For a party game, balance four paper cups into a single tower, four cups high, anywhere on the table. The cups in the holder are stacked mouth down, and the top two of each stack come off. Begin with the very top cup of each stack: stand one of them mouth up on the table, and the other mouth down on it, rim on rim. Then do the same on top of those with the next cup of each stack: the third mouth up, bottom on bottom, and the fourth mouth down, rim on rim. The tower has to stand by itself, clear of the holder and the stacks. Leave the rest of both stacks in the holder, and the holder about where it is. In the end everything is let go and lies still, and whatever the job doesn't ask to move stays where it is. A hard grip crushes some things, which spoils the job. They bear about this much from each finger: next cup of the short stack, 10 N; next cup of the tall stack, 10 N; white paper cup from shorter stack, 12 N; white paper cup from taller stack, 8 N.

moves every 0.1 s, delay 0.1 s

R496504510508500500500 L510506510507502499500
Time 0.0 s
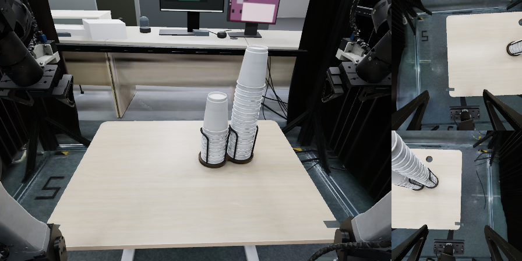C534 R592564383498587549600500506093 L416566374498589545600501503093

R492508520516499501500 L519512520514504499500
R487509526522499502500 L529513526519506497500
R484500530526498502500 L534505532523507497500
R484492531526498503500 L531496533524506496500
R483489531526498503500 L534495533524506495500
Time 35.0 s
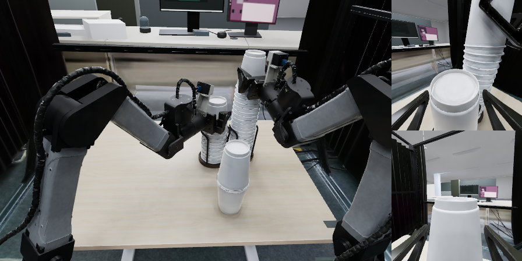C534 R544560426470463588594505534092 L519591419562503579579496439092

R500503501
R500502501
hold
hold
hold
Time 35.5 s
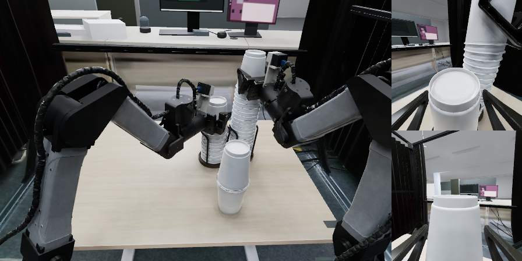C534 R544561427470464588594505534092 L519592419562504579579496439092

hold
R500500499500499500480 L500499500500500500475
R500500500500500500480 L500499500500500500475
R500500500500500499488 L500500500500500500485
hold
hold
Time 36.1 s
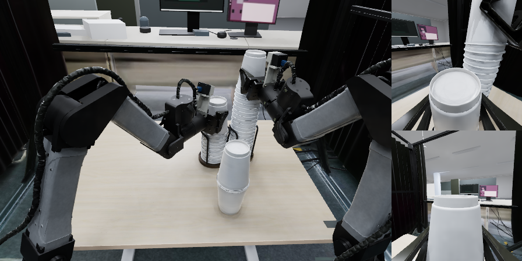C534 R544561427470464588594505534075 L519592419561504579579497439070

hold
R500495500 L500495500
R500491500 L500491500
R501480500 L500481500
R501470499 L500470500
R502456498 L499456499
R503446497 L498443499
R504444497 L498433498503500498500
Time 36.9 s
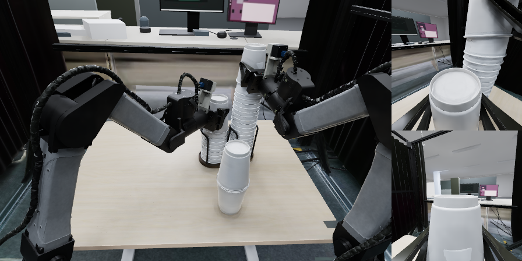C534 R543554428470465589594505534075 L520588420561507579579497439070

R504448498 L498434497502500498500
R503456499 L498445496
R503462499 L496455496
R503471498 L496466496
R504476497 L496472496
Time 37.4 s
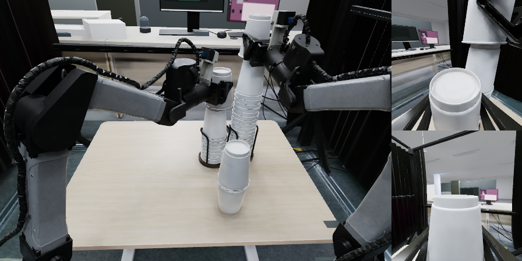C534 R543535429470464588594505534075 L521567421561504579579497439070

R504483496 L496479495
R504486495 L495482495
R504486494 L495482494
R505484493503499501500 L496480494503501498500
R505482492504499501500 L496478494503501497500
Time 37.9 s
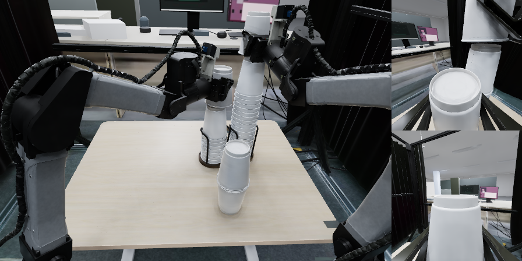C534 R542535430469468590594505534075 L521567421561508579579497439070

R505482492505500501500 L496477494504501497500
R504483492505500502500 L496479495503501497500
R502487494504500501500 L498486497503501498500
R501493497 L499495499
R501497499
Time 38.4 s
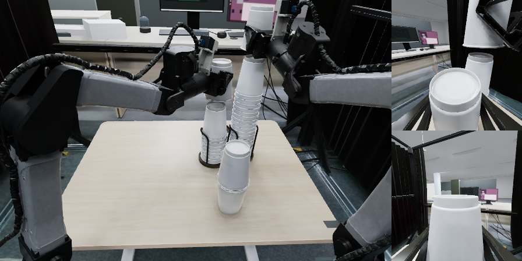C534 R544531428469465588594505535075 L520561419562504578578497438070

L500502501
L500502502
L500502502
L500502502
R500502501 L500502501
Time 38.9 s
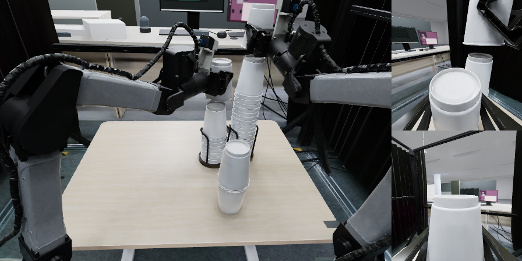C534 R544530428469463588594505535075 L520561419562504578578497438070

R500502501 L500503501
R500502501 L501503501
R500502501 L501504501
R500502501 L500504501
R500502501 L500504501
R499499498496499503500 L496496493499502500500
R499496496493497505500 L491488485499505500500
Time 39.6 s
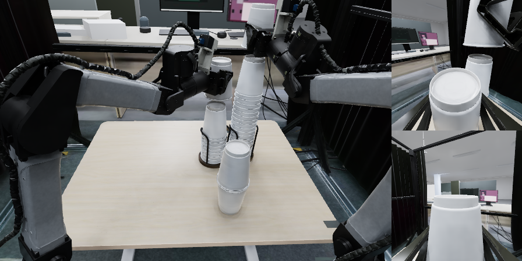C534 R544530428469463588594505535075 L520560420562503578578497438070

R499492492489496508500 L483483474499509500500
R500487488488495511500 L477480463499512500500
R499489489489496510500 L480483465499512500500
R498494489485496511500 L482495463499514501500
R496499490481495512500 L482510462497515502500
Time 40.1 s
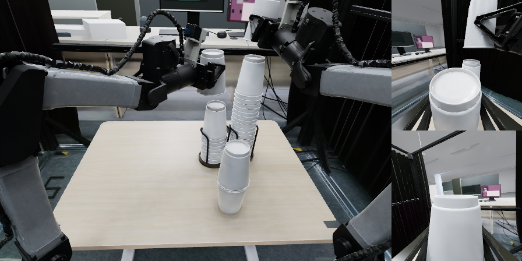C534 R545524424469469590591518538075 L512551410570499571571498430070

R496503492482496510500 L486518468496513503500
R497504489482496511500 L486518467498514502500
R497506487480496512500 L485517464499515501500
R496507489482496511500 L486517467499513501500
R496508487481496511500 L485515466501513500500
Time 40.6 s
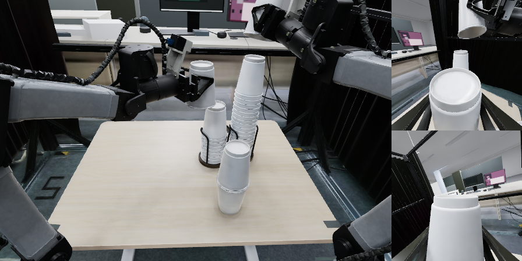C534 R545522420467480592586535538075 L505559400579504561561496421070

R497510486480496512500 L486514465502514499500
R496512487481497510500 L486516467502513499500
R496513485480496511500 L486518467502513499500
R496516484479496511500 L486519466503514498500
R496516486481496510500 L488517469502512499500
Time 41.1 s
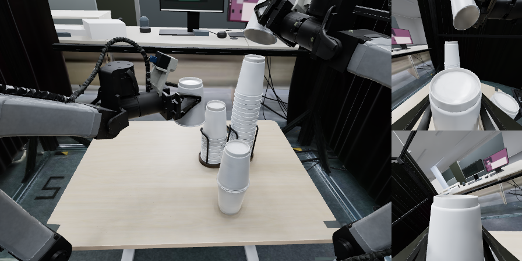C534 R545522415465494594579553532075 L499567390587504550550496414070

R495518484480496510500 L487519468502512499500
R493520482479495511500 L487519466503513499500
R493518484482496510500 L488517470503511499500
R492519481480495511500 L488520469502511499500
R492521479478495512500 L488520468502512499500
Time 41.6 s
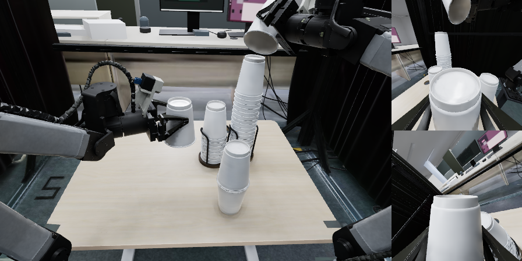C534 R545528409462511592569569520075 L492577380592503538538496408070

R491523476476495513500 L487522468502511499500
R491525474474494514500 L489520471502511500500
R490527474473494514500 L495510478502508500500
R490528474473495515500 L498503485502506500500
R490528475472495515500 L500500490501504500500
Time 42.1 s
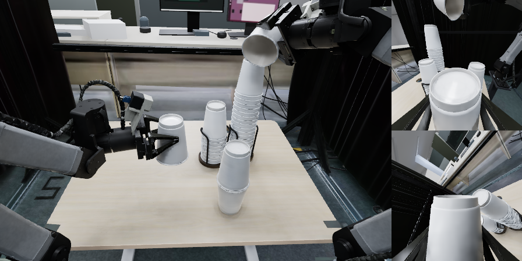C534 R542535401454529584556583502075 L488583372596502529529497404070

R491528474472496514500 L500502493
R491526474472496514500 L499503494
R490526474472496514500 L499503495
R490526475472496514500 L499504496
R490524475472497514500 L499504498
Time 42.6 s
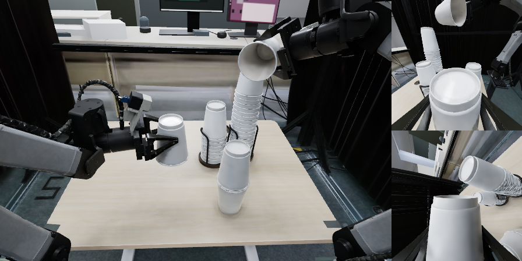C534 R540542393445544571543588479075 L488582371596501527527498404070

R490523475472497514500 L500504499
R490522475472497514500 L500502500
R489522476472497513500 L500502500
R488523476471497513500
R488524477470496513500
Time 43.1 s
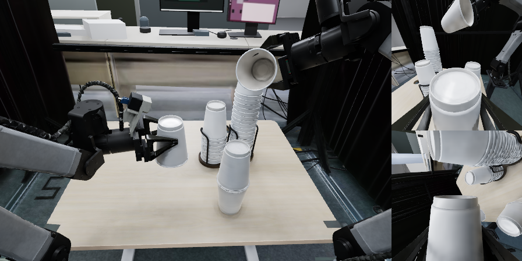C534 R536549384434554553529583452075 L488583371596502527527497404070

R488525478469496512500
R487526478469496512500
R486527477468496511500
R487526476468496511500
R488526477467496511500
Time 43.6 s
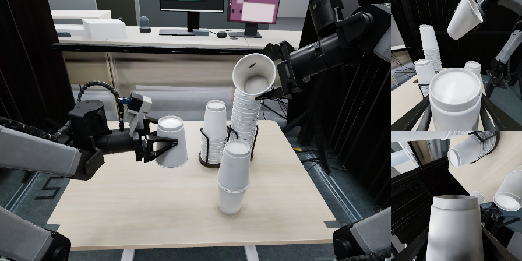C534 R533553377424556533519568429075 L488583371596502527527497404070

R488526478466497511500
R488525477466496511500
R488524477466496511500
R489522478467496511500
R489521478466496511500
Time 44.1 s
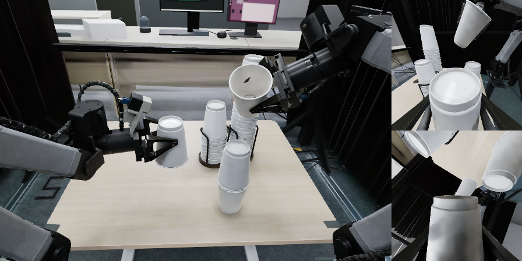C534 R530559371417554514515546412075 L488583371596502527527497404070

R489520479466496511500
R490520480467496510500
R491520481467496510500
R494515485475497507500
R495514487478497506500
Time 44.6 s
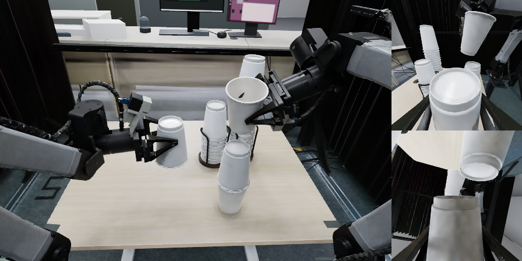C534 R526565366411545494514516402075 L488583371596502527527497404070

R496513488480498505500
R496515489481498505500
R497516492484498503500
R498515495488499502500
R498515496491499502500
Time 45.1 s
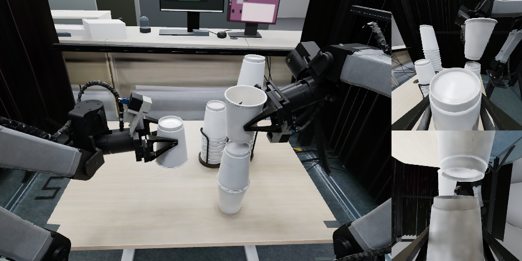C534 R526568364409540488515504401075 L488583371596502527527497404070

R499516496492499501500
R499512496493499501500
R499508495494499501500
R499507495493499501500
R499507494493499501500
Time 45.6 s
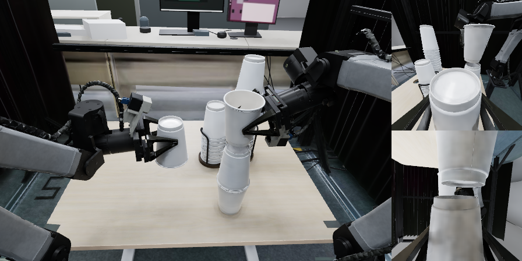C534 R525570364409539488514504401075 L488583371596502527527497404070

R500506494493499501500
R500506494493498501500
R500505494494499500500
R500504496495499500500
R500504497496499500500
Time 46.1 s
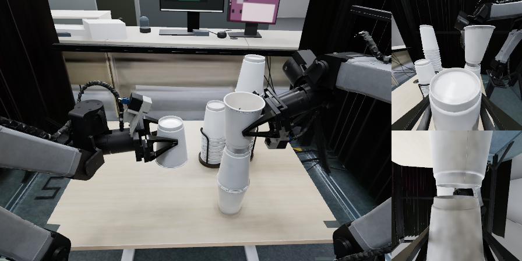C534 R525571363409538486515500401075 L488583371596502527527497404070

R500502499
hold
hold
hold
hold
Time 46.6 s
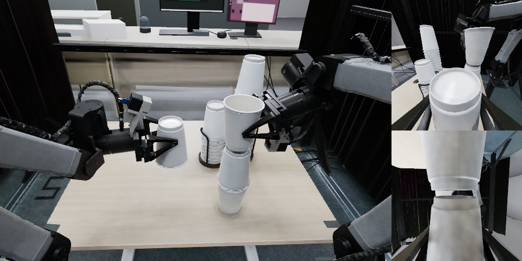C534 R525572363409538484516497401075 L488583371596502527527497404070

hold
R500501501
R500503501
R500504501
R500505501
R500505501
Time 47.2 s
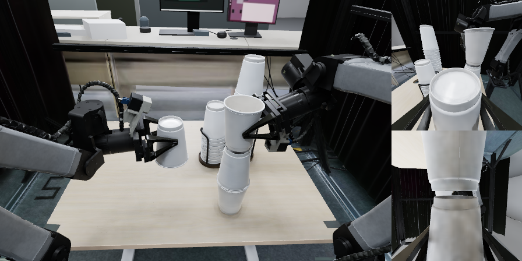C534 R525572362409538484516497401075 L488583371596502527527497404070

R500504501
R500504501
R500504501
R499503501
R499503501
